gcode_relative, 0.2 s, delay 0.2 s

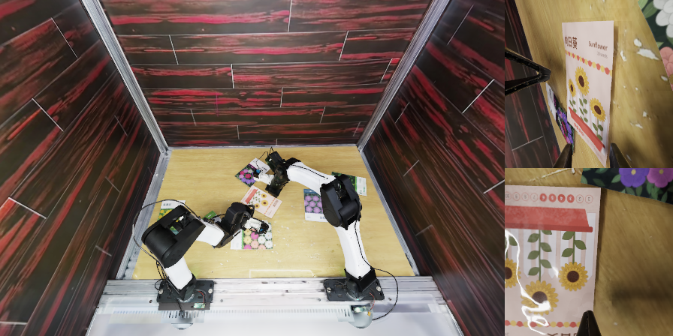R 407 -28 43, 13 26 -96, 87 -49 -1, 0. L 313 63 45, 70 -46 -54, -45 30 -84, 32. Camera -126 50 892, 63 1 -78, -1 -100 -2

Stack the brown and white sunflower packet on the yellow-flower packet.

T1 G91 G1 X8.4 Y4.5 Z-3.3 A1.2 B-1.8 C-0.5 S0.0
T2 G91 G1 X1.3 Y-4.5 Z1.9 A-1.1 B-1.3 C-0.4 S32.1
